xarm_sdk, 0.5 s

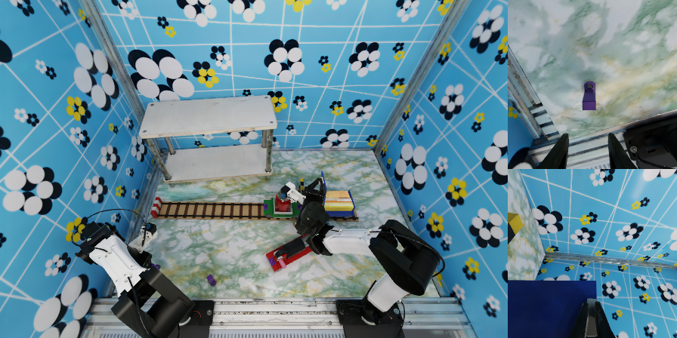R 370 -165 229, 91 -40 6, 0 14 99, 9. L 128 436 109, 13 -4 -99, -34 -94 -1, 40. Camera -115 62 894, 64 1 -77, 0 -100 -1
right.set_servo_cartesian([370.1, -164.6, 229.1, 86.8, 7.6, 65.7])
right.set_gripper_position(79)
left.set_servo_cartesian([128.0, 436.0, 109.1, -179.6, -7.7, -19.7])
left.set_gripper_position(356)

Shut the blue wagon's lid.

right.set_servo_cartesian([370.2, -216.0, 215.0, 102.7, -21.7, 66.1])
right.set_gripper_position(23)
left.set_servo_cartesian([128.2, 436.0, 109.2, -179.6, -7.8, -19.8])
left.set_gripper_position(348)
